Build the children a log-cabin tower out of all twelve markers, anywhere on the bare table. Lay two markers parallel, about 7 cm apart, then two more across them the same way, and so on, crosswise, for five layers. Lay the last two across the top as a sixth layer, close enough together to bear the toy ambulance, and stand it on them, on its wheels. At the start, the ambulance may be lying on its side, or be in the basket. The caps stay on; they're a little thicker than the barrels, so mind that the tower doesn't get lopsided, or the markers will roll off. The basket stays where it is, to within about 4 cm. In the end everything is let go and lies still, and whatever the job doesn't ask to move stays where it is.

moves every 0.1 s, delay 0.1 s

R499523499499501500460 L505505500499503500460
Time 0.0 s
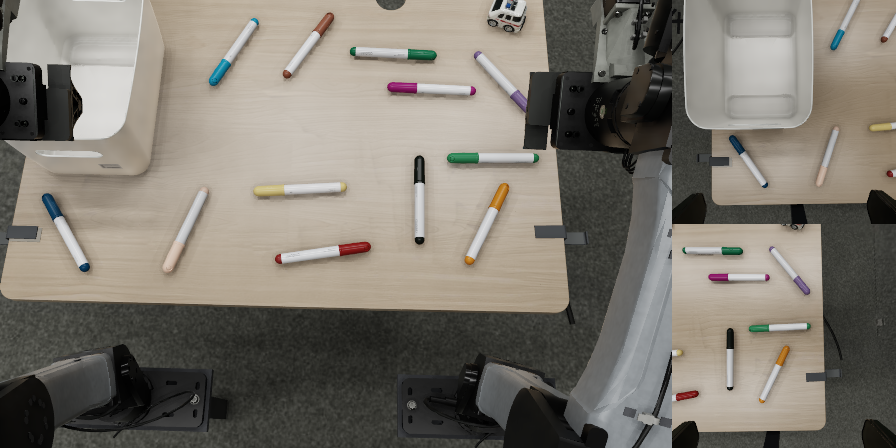C572 R561640323500589546600502497092 L424642329502587550600496503092

R499546499499502500460 L509510501499506500460
R496567493495508500475 L530526502497520501474
R493572489493512500492 L548536503496532501492
R491577487491517501500 L565554502494544502500
R493580486490521501500 L572566502494550502500
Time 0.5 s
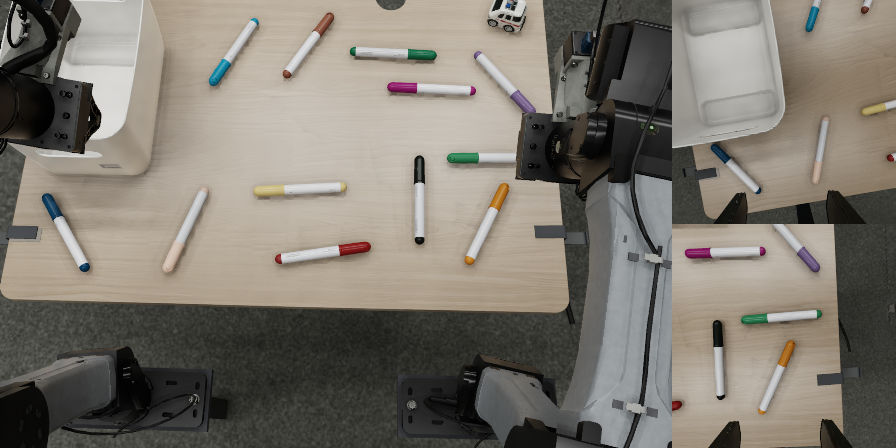C572 R559665322501592540600503492046 L434653330511590543598497481046

R494575486489524501500 L575579500493553503500
R495568487490525501500 L575586500492554505500
R496553490490525501500 L574583498492555506500
R496542488490523502500 L573576497493555507500
R498523494494518501500 L568557498496552507500
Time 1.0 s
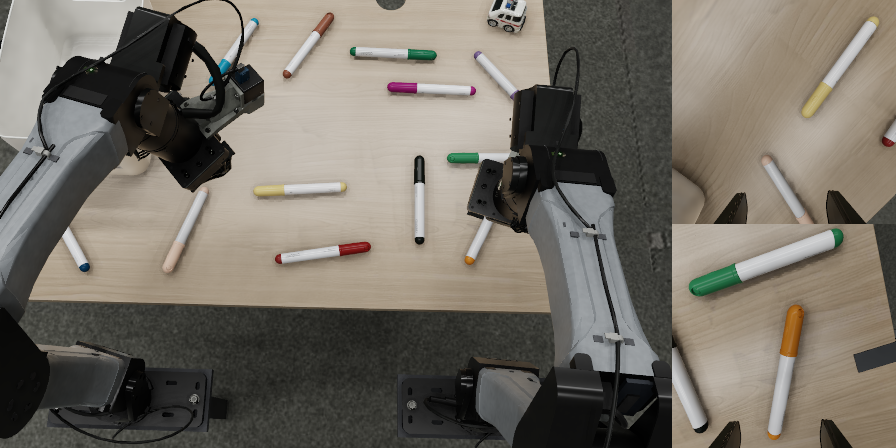C572 R555694317506597523594503467046 L466687331527595518562497422046

R499512497497513500500 L564544499497549506500
R500505500500508499500 L547521505501536503500
R501503501500505498500 L533504511504525499500
R501502500500503498500 L517495510504514498500
R501501501 L510494509504507498500
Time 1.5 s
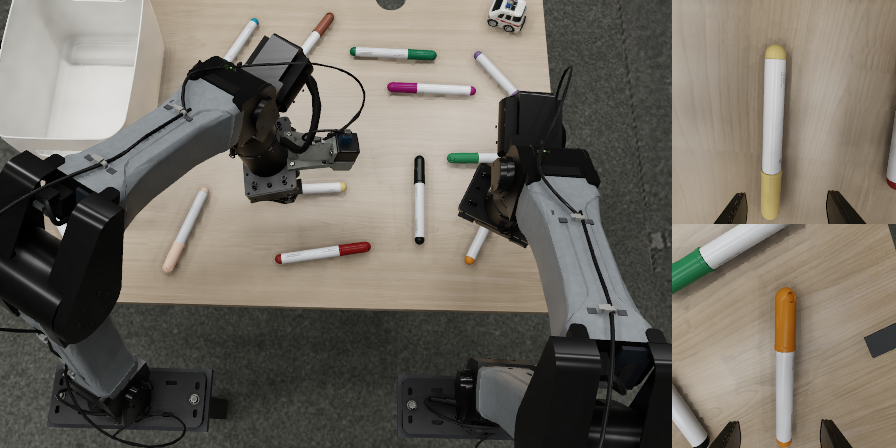C572 R553699316506598518589503454046 L485703329523597498517494402046

L507496505502504498500
L506497504501503498500
L507496504501502498500
L507496504
L506496504
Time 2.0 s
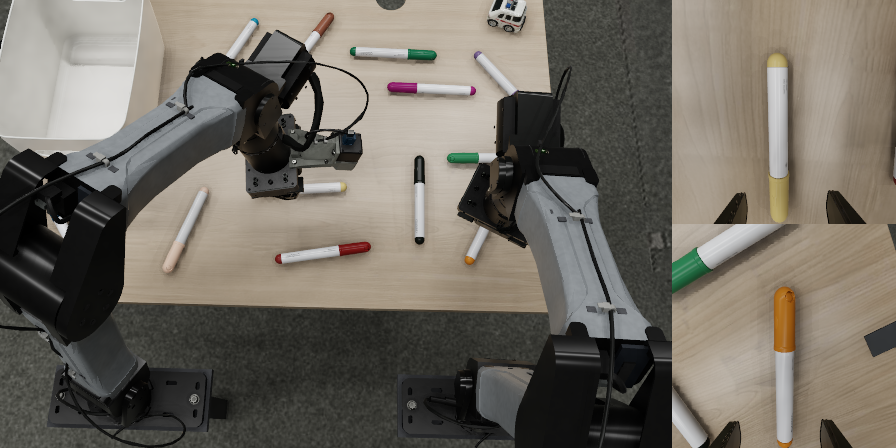C572 R553699316507598518589502454046 L486703329523597498513495401046

L506497504
L506497504
L507496504
L507496504
L506496504
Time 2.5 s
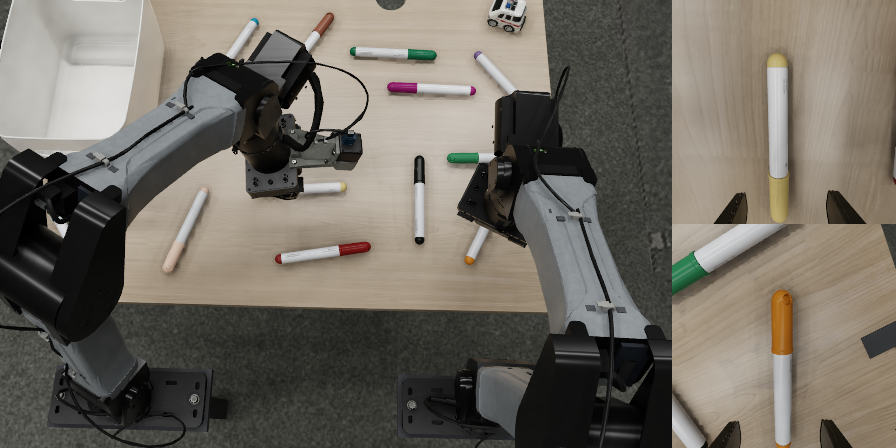C572 R554699316509598518588501453046 L486703329523597498513495401046

L507496504
L506496504
L506497504
L506497504
L506496504
L506497504
L507496504
L507496504
L507497504
L506497504
L507496504
L506496504
L506497504
L509502504
L511508504
L513518503
L512527501
L507531496
L504532494
L503524495
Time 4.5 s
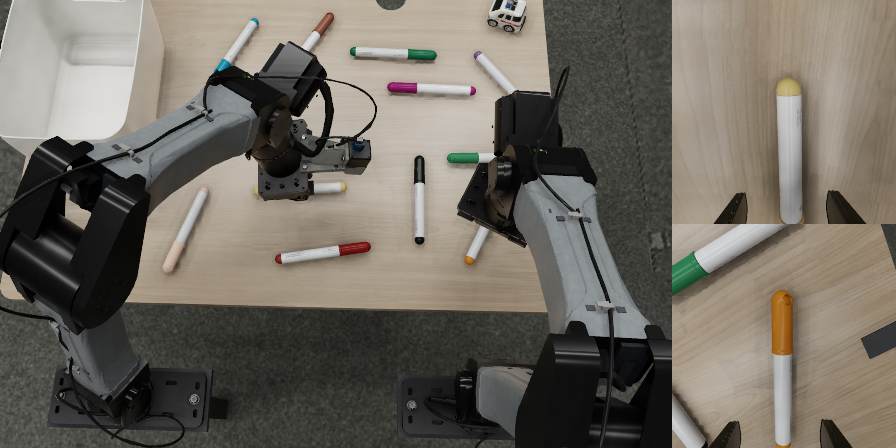C572 R554699316509598518588501453046 L489711331525597501510498401046

L502518496
L502511497499499500463
L502507497499499500463
L501507496498499500483
L501508495
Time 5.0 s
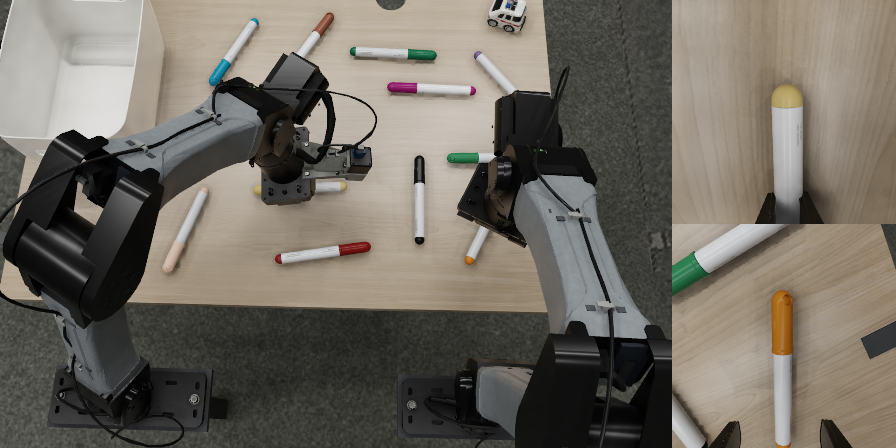C572 R554699316509598518588501453046 L490715331525597501510498401013

L501508495
L501508495
L502499498500499499505
L503491500502499498500
L505476503506499495500
L507463505510499493500
L508459511510496493500
L508463515509492494500
L507478527502477498500
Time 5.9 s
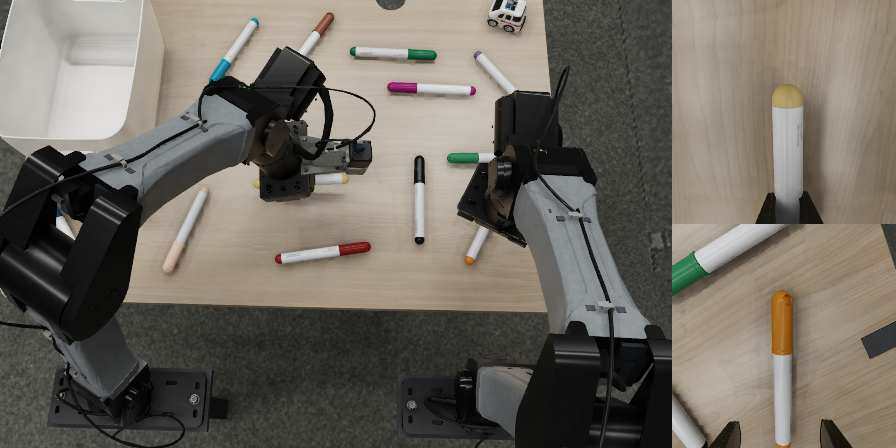C572 R554699316509598518588501453046 L490708332529596507512503401013

L508483540498464500500
L508490550495453500500
L504500549492448501500
L501500538493457501500
L499496530497468499500
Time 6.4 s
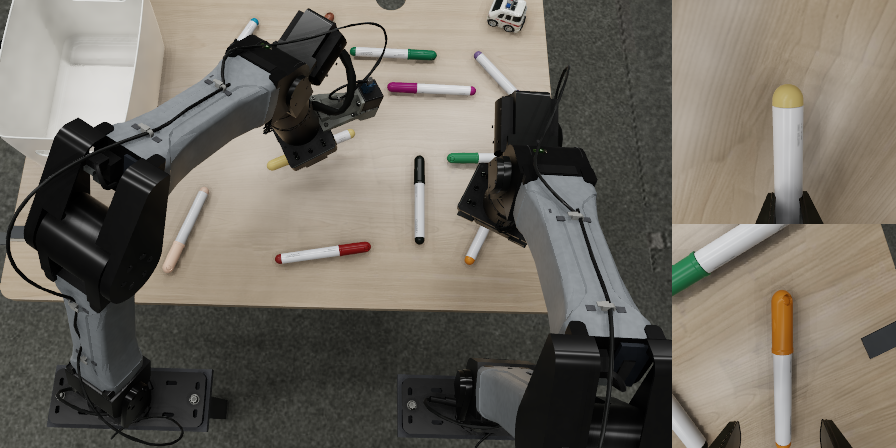C572 R554699316509598518588501453046 L494707346522597511551499414013

L499492520500480498500
L498492513501488499500
L498493510501493499500
L498494509501495499500
L498494509501496499500
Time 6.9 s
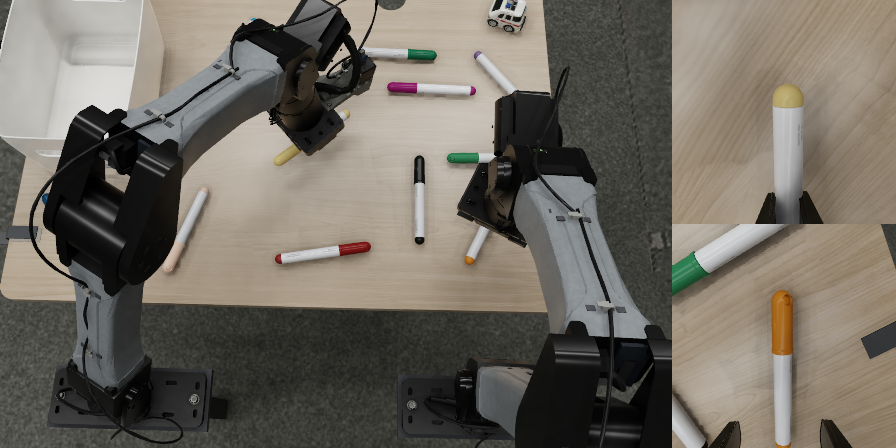C572 R554699316509598518588501453046 L494707350519597513567496426013

L498494509501497499500
L499494509501497499500
L499494509502497499500
L499493509502497499500
L499494509
L499493509
L499493509
L499494509
L499494509
L499494509
L499493509
L499494509
L499495507
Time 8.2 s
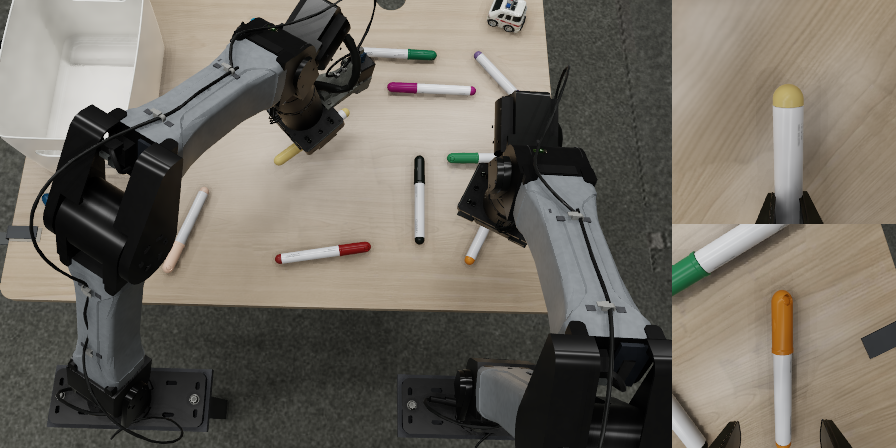C572 R554699316509598518588501453046 L494707351519597513568496427013

L499495507
L499495507
L499495507
L499495506
L499495506
L498496505
L499497504
L499497504
L499497504
L499497504
R502506500 L499501505
R504512501 L498505504
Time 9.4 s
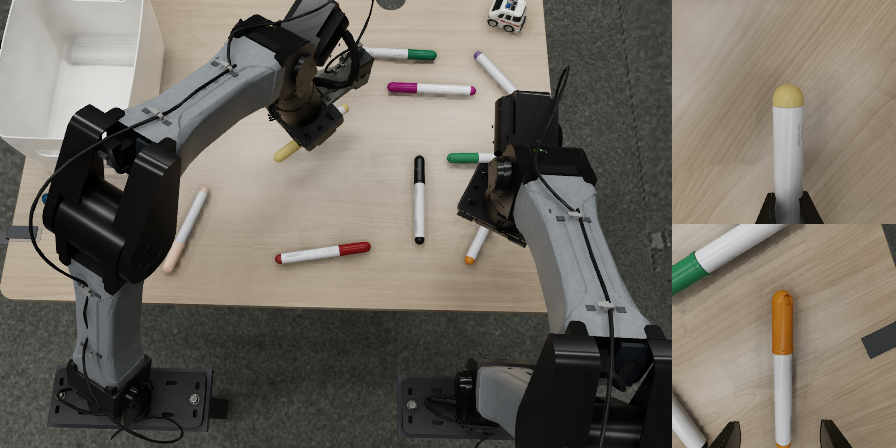C572 R554699316509598519588501453046 L493706352519597514569497428013

R505523499 L498513503
R506530497 L498519503
R506531495 L496524499
R506529494 L494528495497501502500
R505522494 L495524494497501502500
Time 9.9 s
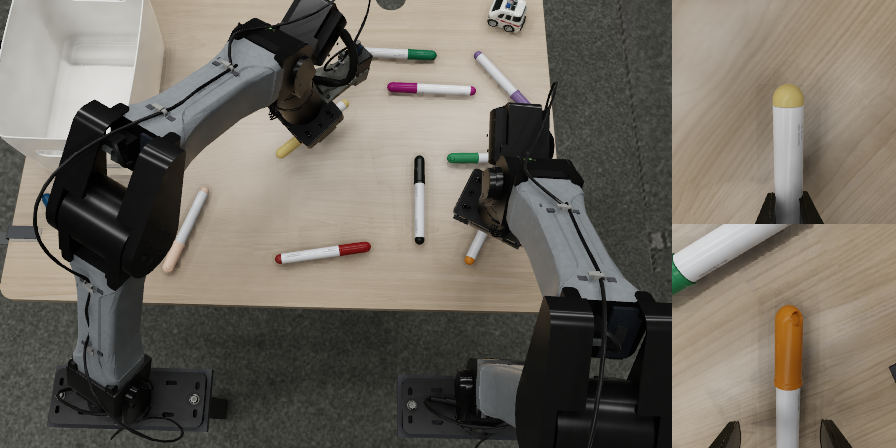C572 R554708318508598520589502454046 L494709355521596517570498429013

R504516494 L496518494498501502500
R505509495499501500463 L496512494
R505507496499501500463 L497510494
R503507493497501501484 L497509494498501501532
R502507492497500501500 L497508494498501501532
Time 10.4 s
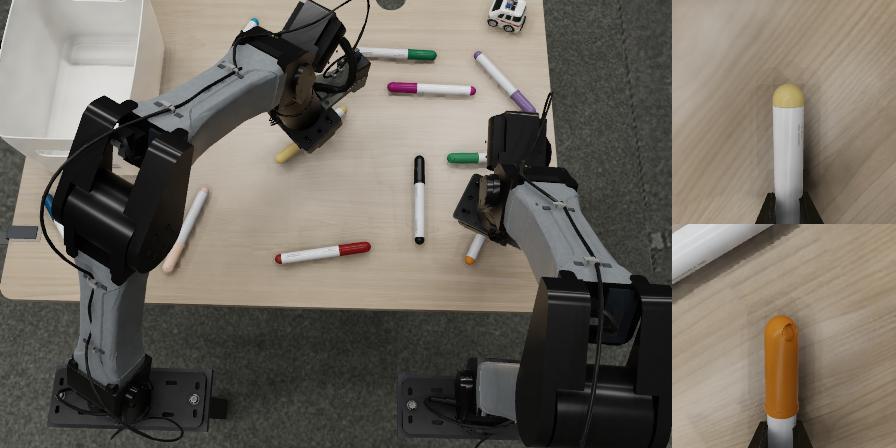C572 R555712319510597521589501454014 L493713355520597516570498429020

R502508493497500501495 L497508494498501501517
R502508492497501501495 L497508494
R502499496501501501505 L498501496500501500500
R502490500505501500500 L499494497502501499500
R503476506512501500500 L501480500505501497500
